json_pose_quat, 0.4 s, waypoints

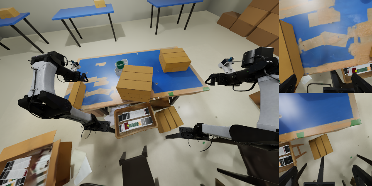R 274 -440 309, 47 1 -88, 1 -100 -1, 95. L 291 519 250, 29 1 -96, 8 -100 2, 95. Camera -84 3 717, 52 7 -85, 8 -100 -3
{"right": {"position": [0.274, -0.440, 0.309], "rotation": [0.006, -0.970, -0.004, -0.241], "gripper": 0.095}, "left": {"position": [0.291, 0.519, 0.250], "rotation": [0.002, 0.988, 0.041, 0.149], "gripper": 0.095}}

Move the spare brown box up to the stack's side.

{"left": {"position": [0.302, 0.650, 0.163], "rotation": [0.008, 0.994, 0.099, 0.035]}}
